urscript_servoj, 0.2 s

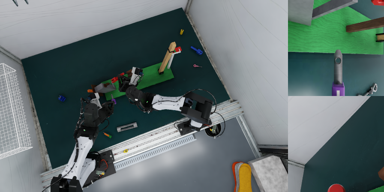R joints 51 101 53 31 34 65, 373 15 170, 93 28 -24, -3 -61 -79, 16. L joints -27 66 30 -4 20 -50, 261 105 114, 49 -64 -59, 0 -68 73, 10. Camera 9 12 1093, 23 -8 -97, -34 -94 0
servoj([0.8948, 1.7560, 0.9189, 0.5394, 0.5878, 1.1317]) # right
rq_move(211) # right
servoj([-0.4772, 1.1434, 0.5208, -0.0672, 0.3543, -0.8673]) # left
rq_move(227) # left

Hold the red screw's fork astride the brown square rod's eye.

servoj([0.9063, 1.7823, 0.8969, 0.6316, 0.6168, 1.1373]) # right
rq_move(255) # right
rq_move(255) # left
